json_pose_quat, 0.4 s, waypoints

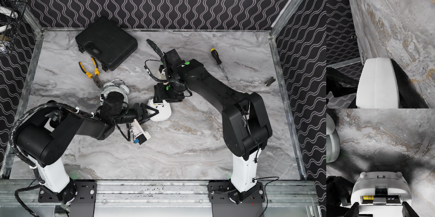R 341 -30 74, -3 41 -91, 22 -89 -41, 56. L 295 1 45, 23 -89 -40, -4 40 -91, 39. Camera 0 -28 852, 37 -1 -93, 0 -100 1
{"right": {"position": [0.341, -0.030, 0.074], "rotation": [0.211, -0.971, -0.110, -0.007], "gripper": 0.056}, "left": {"position": [0.295, 0.001, 0.045], "rotation": [0.085, -0.078, 0.833, -0.541], "gripper": 0.039}}

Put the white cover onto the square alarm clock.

{"right": {"position": [0.339, -0.029, 0.068], "rotation": [0.202, -0.972, -0.117, -0.016], "gripper": 0.050}, "left": {"position": [0.297, 0.001, 0.044], "rotation": [0.087, -0.083, 0.834, -0.539], "gripper": 0.000}}
